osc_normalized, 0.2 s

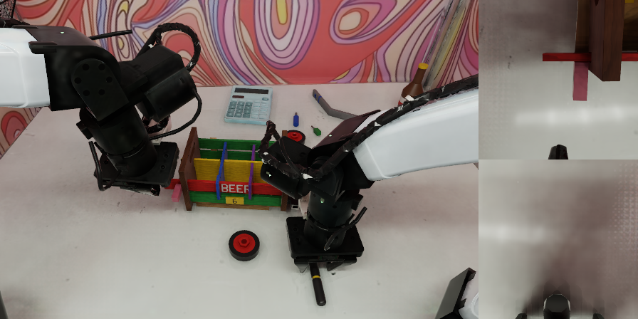R 136 -146 13, -2 0 -100, 3 -100 0, 40. L 209 113 125, 25 -2 -97, -12 -99 -1, 0. Camera -127 -34 495, 74 2 -68, 0 -100 -3

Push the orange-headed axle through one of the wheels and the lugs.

[-0.002, -0.002, 0.000, -0.004, 0.006, -0.001, 0.26, 0.000, 0.000, 0.000, 0.000, 0.000, 0.000, 1.00]
